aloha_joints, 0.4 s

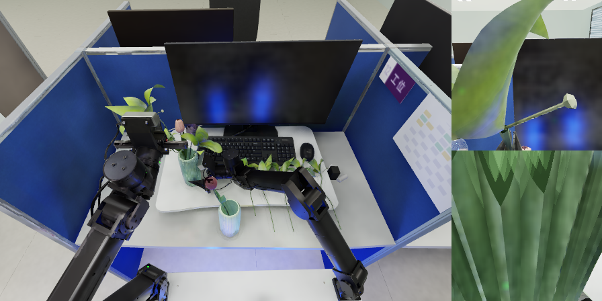R joints 42 138 98 25 -41 -13, 397 209 105, 10 97 -21, 100 -10 -1, 72. L joints -22 49 65 -3 -21 6, 310 244 478, 99 -4 16, -4 -100 -1, 3. Camera -114 72 854, 64 0 -77, -2 -100 -2
[-0.392, 0.856, 1.128, -0.059, -0.373, 0.109, 0.04, 0.739, 2.410, 1.704, 0.433, -0.707, -0.223, 0.82]

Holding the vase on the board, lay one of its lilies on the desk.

[-0.216, 0.833, 1.103, -0.223, -0.204, 0.050, 0.00, 0.739, 2.410, 1.704, 0.433, -0.707, -0.223, 0.75]
